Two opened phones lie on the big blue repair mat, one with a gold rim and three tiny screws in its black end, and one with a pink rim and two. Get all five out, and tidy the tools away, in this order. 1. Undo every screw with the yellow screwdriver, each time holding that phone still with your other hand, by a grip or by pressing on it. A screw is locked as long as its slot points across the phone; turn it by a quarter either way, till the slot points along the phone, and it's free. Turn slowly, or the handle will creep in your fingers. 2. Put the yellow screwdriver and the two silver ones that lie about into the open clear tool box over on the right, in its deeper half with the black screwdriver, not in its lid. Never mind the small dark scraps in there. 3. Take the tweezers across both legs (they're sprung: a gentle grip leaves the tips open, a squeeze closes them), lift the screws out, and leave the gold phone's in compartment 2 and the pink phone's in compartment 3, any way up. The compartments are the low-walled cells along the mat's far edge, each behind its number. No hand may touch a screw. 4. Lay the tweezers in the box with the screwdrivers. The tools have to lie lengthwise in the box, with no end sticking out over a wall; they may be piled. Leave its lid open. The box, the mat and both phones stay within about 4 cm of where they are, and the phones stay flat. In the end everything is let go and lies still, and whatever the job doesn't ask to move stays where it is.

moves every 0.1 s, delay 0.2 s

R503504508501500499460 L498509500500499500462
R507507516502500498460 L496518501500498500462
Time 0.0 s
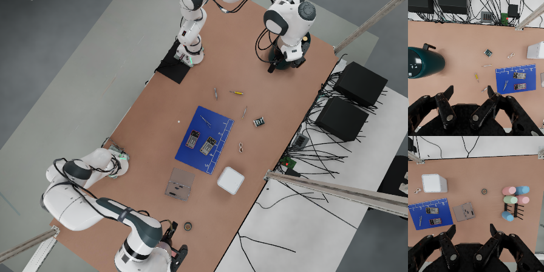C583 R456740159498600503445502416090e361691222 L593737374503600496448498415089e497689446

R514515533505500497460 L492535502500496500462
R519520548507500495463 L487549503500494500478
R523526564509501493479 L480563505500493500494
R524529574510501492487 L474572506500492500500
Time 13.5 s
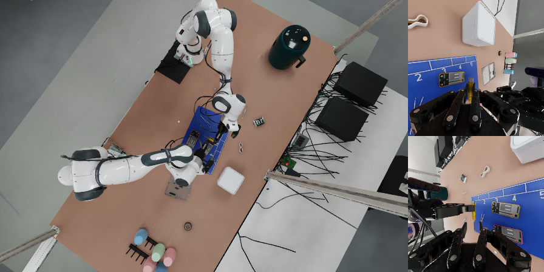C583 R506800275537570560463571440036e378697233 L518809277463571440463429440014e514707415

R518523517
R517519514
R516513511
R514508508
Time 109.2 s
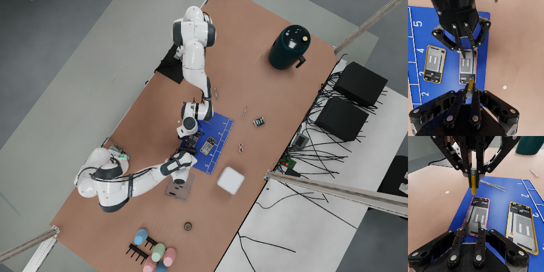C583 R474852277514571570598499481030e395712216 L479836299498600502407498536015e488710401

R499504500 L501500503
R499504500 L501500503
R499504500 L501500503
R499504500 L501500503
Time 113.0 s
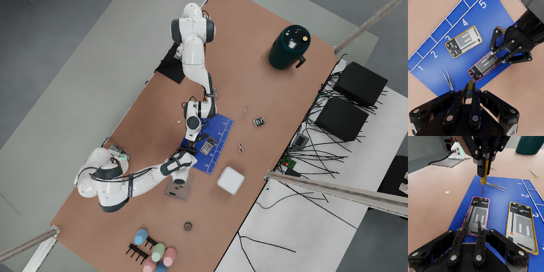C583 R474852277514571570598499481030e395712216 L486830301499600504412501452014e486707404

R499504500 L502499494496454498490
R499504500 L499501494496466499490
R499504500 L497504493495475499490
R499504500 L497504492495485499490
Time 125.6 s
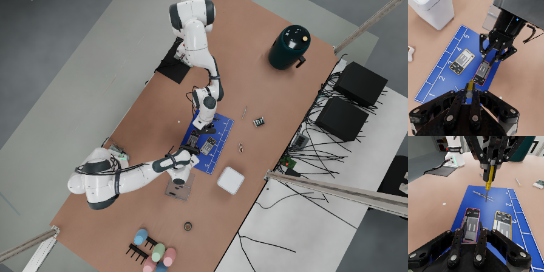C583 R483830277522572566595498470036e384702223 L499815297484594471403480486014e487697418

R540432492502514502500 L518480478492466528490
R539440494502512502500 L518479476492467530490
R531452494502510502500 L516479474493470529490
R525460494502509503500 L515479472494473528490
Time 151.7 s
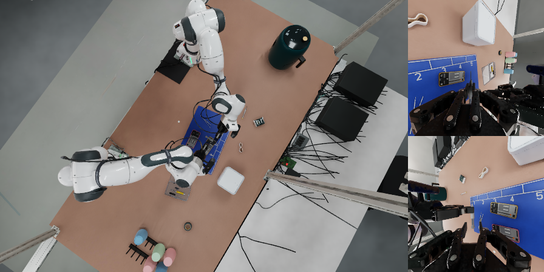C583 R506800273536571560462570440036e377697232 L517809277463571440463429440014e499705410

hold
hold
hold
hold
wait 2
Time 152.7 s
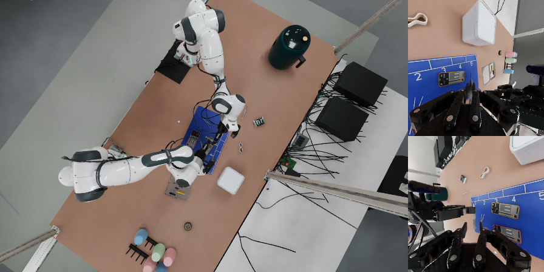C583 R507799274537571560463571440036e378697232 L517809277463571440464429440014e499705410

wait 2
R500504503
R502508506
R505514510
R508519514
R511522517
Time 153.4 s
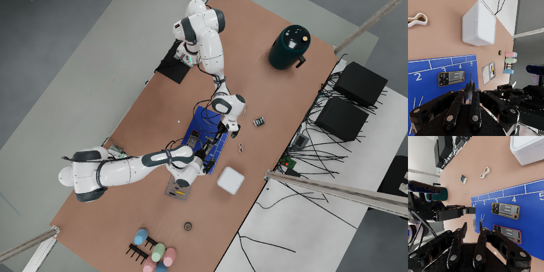C583 R507800274537571560463571440036e378697232 L517809277463571440464429440014e499705410

R513522518
R513517516
R511512512
R509508509
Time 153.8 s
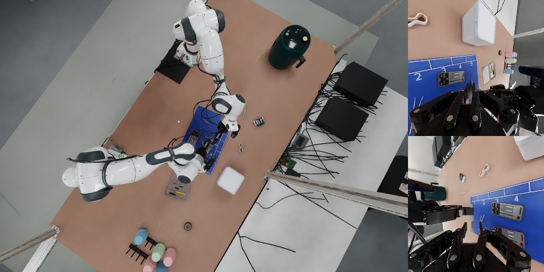C583 R508805278537571560462570440036e382699231 L517809277463571440464429440014e499705410

R508506507
R507505507
R506505507
R505504507
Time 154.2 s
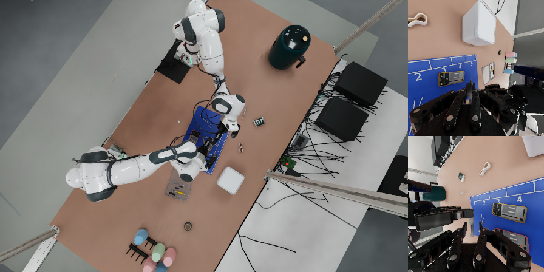C583 R510808280537571560462571440036e385701231 L517809277463571440464429440014e499705410

R504504506
R504503505
R504502504
R504502503
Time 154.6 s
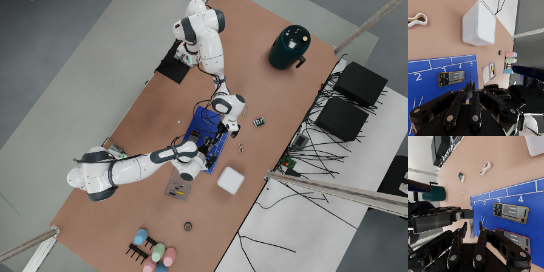C583 R510809281537571560462571440036e386702231 L517809277463571440464429440014e499705410

R503502503
R503502503
R503502503
R503502503
R503502503
R503502503
R502502502
R502501500
R501501499
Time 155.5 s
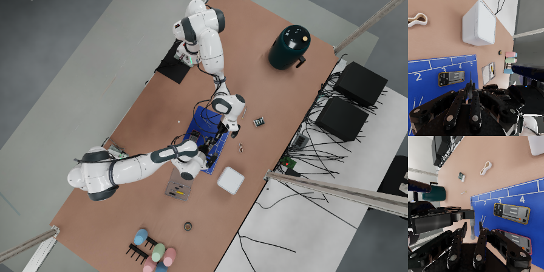C583 R511809282537571560463571440036e386702231 L517809277463571440464429440014e499705410

hold
hold
hold
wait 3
R499499500500500500464
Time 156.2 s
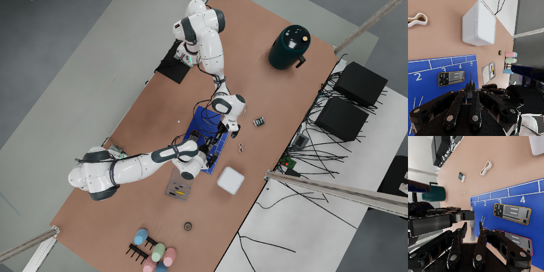C583 R512809282537571560463571440036e387703232 L517809277463571440464429440014e499705410

R499499500500500500464
R499499500500500500465
R499499500500500500481
R499500499500500500487
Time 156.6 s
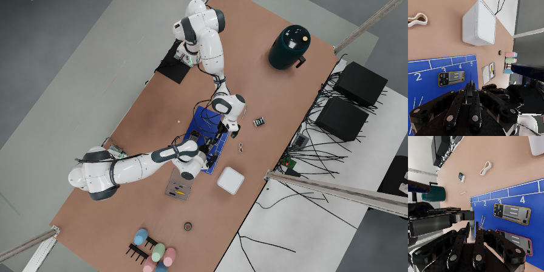C583 R512809282537571560463571440017e387703232 L517809277463571440464429440014e499705410

R499500499500500500487
R499500499500500500487
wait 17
L500500501500500499522
L500500501500500499522
L500500501500500499522
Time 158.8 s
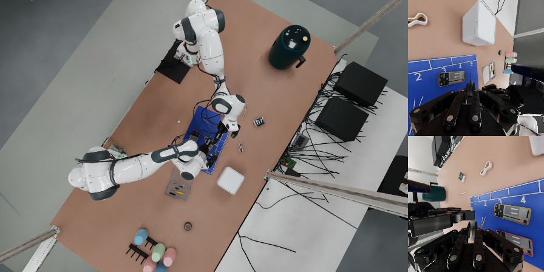C583 R512809282537571560463571440014e387703232 L517809277463571440464429440014e499705410

L500500501500500500515
R499498502
R499498503
R499498503
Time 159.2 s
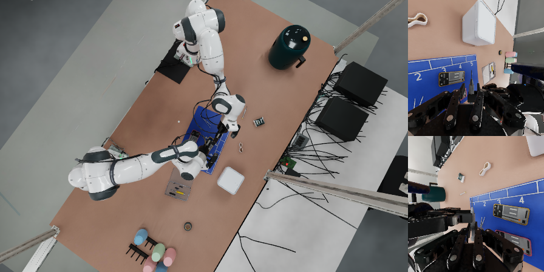C583 R512810281537571560462571440014e387703232 L517809277463571440463429440036e499705410

R499498503
R499498503
R499498503
R499498503
R499498503
R499498502 L501497503
R499498502 L503494505
L506489510
L508485515
L509482519
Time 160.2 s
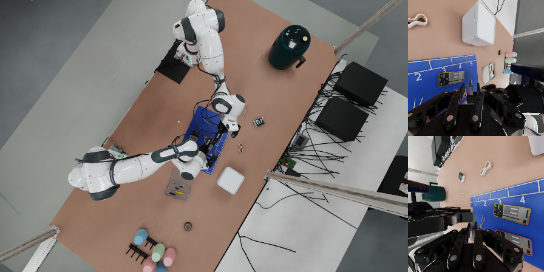C583 R511809282537571560463571440014e387703232 L518808277463571439463429440036e498704411

L509481522
R494502492498499501490 L512489523501503497516
R488504484496499502490 L514498524502506494516
R476508467492498503490 L522508531503511488516
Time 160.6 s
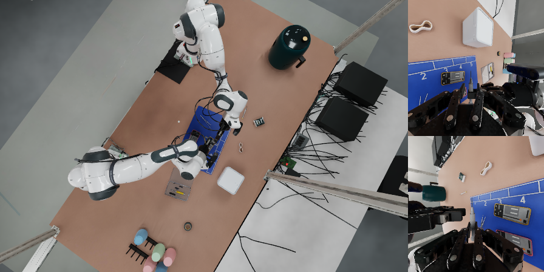C583 R511809282537571560463571440014e386702232 L521803281464571439462429440036e498701414

R466510453488497505490 L530515536503515484500
R454513438484495506490 L540520545504521480500
R446514429483495508490 L546523551504525477500
R441514425482495509490 L549523555505528476500
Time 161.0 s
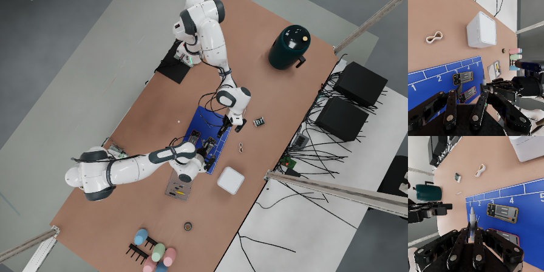C583 R506812274535575556463566435014e383700232 L527806289467577445448437442052e498700417

R439514424481496510490 L550523556505530476500
R438514426481496510490 L548522555506531478500
R439514427481495510490 L548522554507532479500
R440515428482495510490 L548522554508533480500
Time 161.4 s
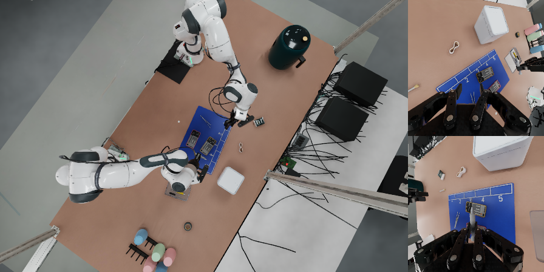C583 R491816251527586543463550422014e374695231 L544813305475588459420457457052e501699419

R441514427482495510490 L548522553509533481500
R441514427482495511490 L548523552510534483500
R442514427482495511490 L549524551511534484500
R443513427482495511490 L550527550512535485500
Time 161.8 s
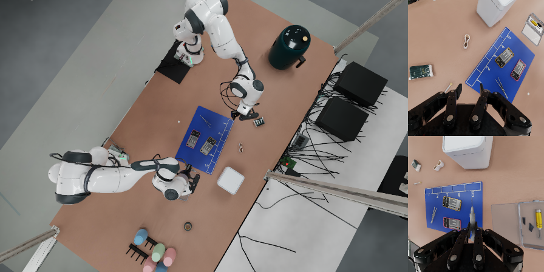C583 R474821229517595527464532412014e366692230 L559820322485595474403480483052e503699421

R444513427482495510490 L551531548513535486500
R451520436483496510490 L542539539513533489500
R458527445485496509490 L534546529512531491500
R475533465489497506490 L522548514508522495500
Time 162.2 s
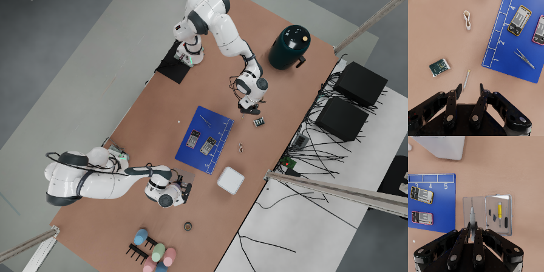C583 R457827207506599511467513407014e361691229 L574826339495599490401496516052e506700421

R490538480493498503490 L515548502504514496500
R501537490495499501490 L511540495502508497500
R506534493497499501490 L510532492501505498500
R507524493497500501490 L508520491500504499500
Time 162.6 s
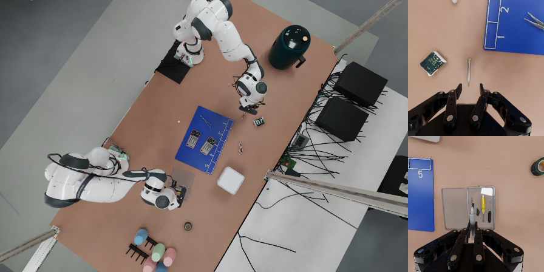C583 R447834198500600503469503405014e362691227 L579838347498600500406499535052e510704417

R508515493 L508511490499503499500
R508507493497499500490 L508506490499503499500
R509504492497499500490 L508504490498503499500
R509503492497499500490 L508505491499503499500
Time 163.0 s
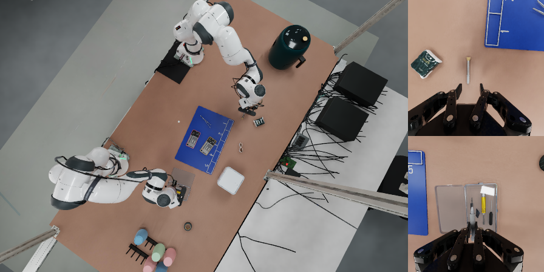C583 R446841198500600503468502405014e366693225 L579844347499600501407498536052e511706414

R509503493497499500490 L507505492499503499500
R509503493497499500490 L507506492
R509503493497499500490 L507506492
R509503493497499500490 L507506492
R509503493497499500490 L507506492
R508504494 L507506492
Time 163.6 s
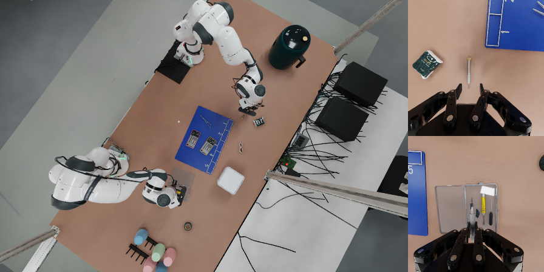C583 R446841198500600502469502405014e366693225 L580844346499600501407499536052e511707414

R506504495 L506506493
R504504497 L505505495
R503503498 L503504497
R502502498 L502501499
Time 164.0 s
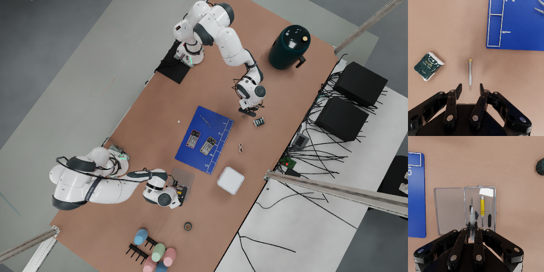C583 R448841196500600500469500405014e367693225 L581844345500600501407499538052e512707413

R502502498
R502502498
R502502498
R502502498
R501502498
R501502499
R501502499
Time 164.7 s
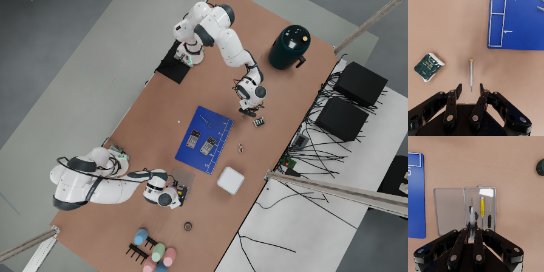C583 R448841196500600500469500405014e368693224 L581845345500600501408500538052e512708412

hold
hold
hold
hold
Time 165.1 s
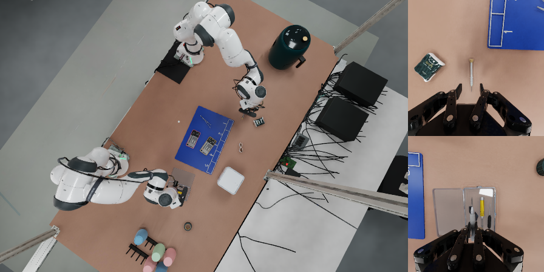C583 R448842196500600500469500405014e368693224 L581845344500600500408500538052e513708412

R500503500 L500503500500499500482
R500506501 L501507501500499500482
R500514501 L501513501500499500482
R500520501 L501519501
R500525501 L500523500
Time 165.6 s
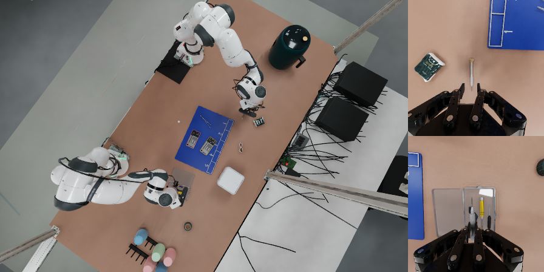C583 R448842196500600500469500405014e369694224 L582845345500600500408500538035e513708412

R499527501 L500525500
R500523501 L499523499
R500519501 L500519498
R501511501 L500513498
